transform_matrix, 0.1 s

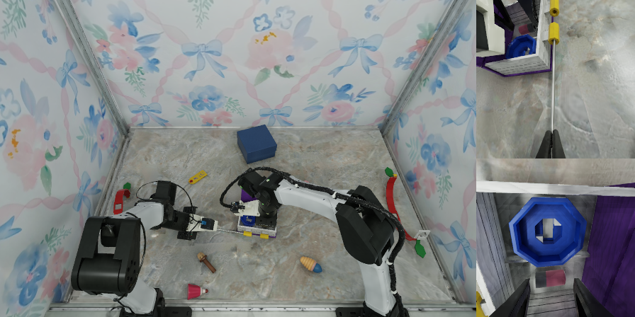R 295 -17 31, 13 -1 -99, 98 -13 13, 44. L 259 170 40, 11 -73 -68, -94 15 -31, 3. Camera -119 70 881, 62 0 -78, 0 -100 0
right matrix: 0.131 0.983 0.127 0.295 0.991 -0.130 -0.010 -0.017 0.007 0.127 -0.992 0.031; gripper: 0.044
left matrix: -0.328 -0.938 0.110 0.259 -0.670 0.149 -0.727 0.170 0.666 -0.312 -0.678 0.040; gripper: 0.003

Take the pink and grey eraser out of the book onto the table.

right matrix: 0.136 0.984 0.114 0.296 0.991 -0.134 -0.021 -0.020 -0.005 0.116 -0.993 0.022; gripper: 0.045
left matrix: -0.326 -0.939 0.109 0.259 -0.670 0.148 -0.727 0.170 0.667 -0.310 -0.678 0.040; gripper: 0.000
